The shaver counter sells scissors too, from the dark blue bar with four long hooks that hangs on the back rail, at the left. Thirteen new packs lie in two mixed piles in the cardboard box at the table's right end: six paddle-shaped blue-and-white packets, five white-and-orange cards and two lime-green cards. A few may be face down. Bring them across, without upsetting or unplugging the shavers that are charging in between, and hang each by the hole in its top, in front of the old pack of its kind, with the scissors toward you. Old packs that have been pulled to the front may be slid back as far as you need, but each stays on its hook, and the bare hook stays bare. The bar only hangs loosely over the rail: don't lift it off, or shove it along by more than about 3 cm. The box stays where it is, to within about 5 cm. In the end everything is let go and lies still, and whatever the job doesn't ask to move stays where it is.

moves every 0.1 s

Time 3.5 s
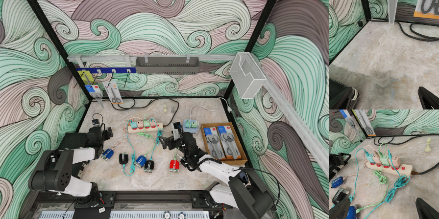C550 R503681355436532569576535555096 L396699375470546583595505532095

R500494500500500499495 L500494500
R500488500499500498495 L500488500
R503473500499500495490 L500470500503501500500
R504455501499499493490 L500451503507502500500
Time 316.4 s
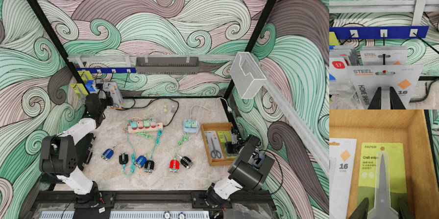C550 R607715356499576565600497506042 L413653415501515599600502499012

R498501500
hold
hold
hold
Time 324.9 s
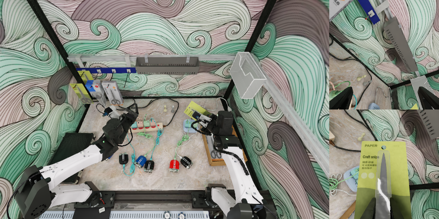C550 R553656369476545586553432551020 L460644373519506598551414495095

R460465513525486493500 L523491508501497481500
R460468513524487494500 L521490508502497482500
R459470514525487495500 L517493509501497486500
R459468514526488496500 L512494511501496489500
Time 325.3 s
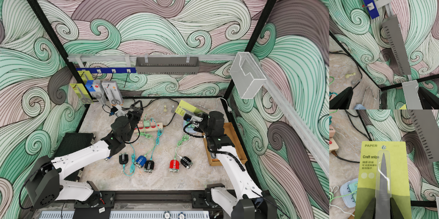C550 R541656372466537587542423549020 L467643377518503598537407496095

R459467513526488496500 L509493511501496491500
R457465513527488497500 L507495510501497494500
R456464513529489498500 L504497508501497496500
R454464512529489499500 L502497507501497498500
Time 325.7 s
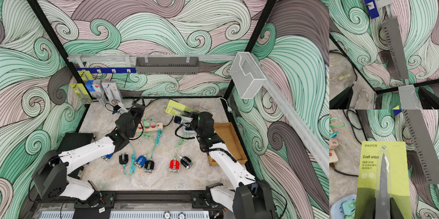C550 R527657375456527586532416543020 L469642381515502599532405497095

R454464511529489500500 L501498506
R455460510530490502500 L500498504
R454459510531491503500 L499498503
R467459505527493503500 L499499502
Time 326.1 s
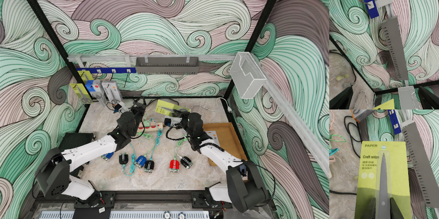C550 R512658379447517583526410534020 L470641382515502599531405497095

R467459505526494504500 L498499501
R466456505527494505500 L498499501
R458458506528493505500 L498499501
R464456504526494506500 L498499502
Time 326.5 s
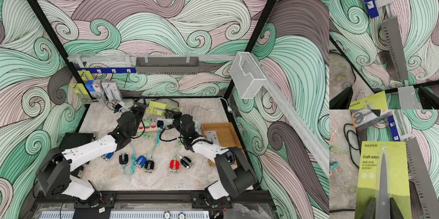C550 R501661382442509581522406526020 L470641383515502599531405497095

R471449503526496507500 L498499501
R476444502525497508500 L497499501
R477447502524497508500 L498499500
R479453501521497508500 L498499500
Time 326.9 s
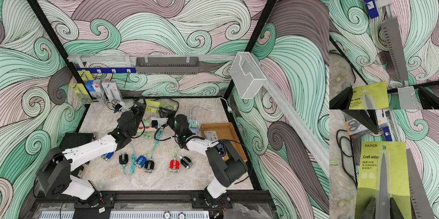C550 R493658384439499579523404516020 L470641383515502599531405497095

R483457499519497507500 L498499500
R486458498518498507500
R490458496517498507500
R491459496516498507500
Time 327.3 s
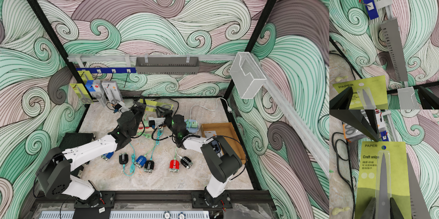C550 R490657386438494578523403512020 L470641383514501599531405497095

R491460496515498506500
R489461497515498506500
R488462497515498506500
R490463496514498506500
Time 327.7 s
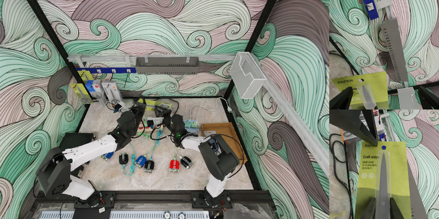C550 R487657386437492577523403509020 L470641383514501599531405497095

R494464495513499506500
R497463494513499506500
R497462494513499507500
R497464494512499506500
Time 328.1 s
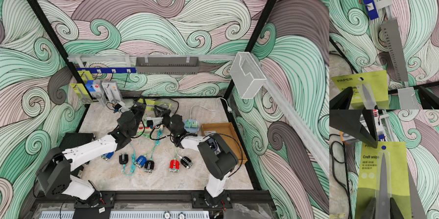C550 R487656386437490577524403507020 L470641383514501599531405497095

R497465495512499506500
R498468495510499506500
R500475496508499505500
R501484497505499503500
